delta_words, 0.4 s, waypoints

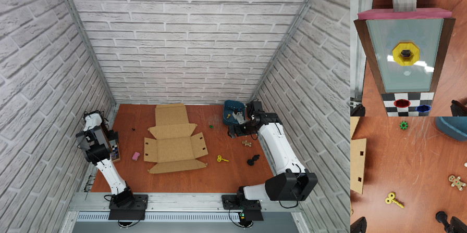R 354 670 435, -8 93 35, 97 0 22, 94. L -413 832 444, 5 99 -15, 94 0 35, 89. Camera 901, 1 78 63, 100 -1 0

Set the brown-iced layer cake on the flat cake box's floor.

R right 0 tipaway 0 L right 1 down 4 near 4 tipnear 1 close 1
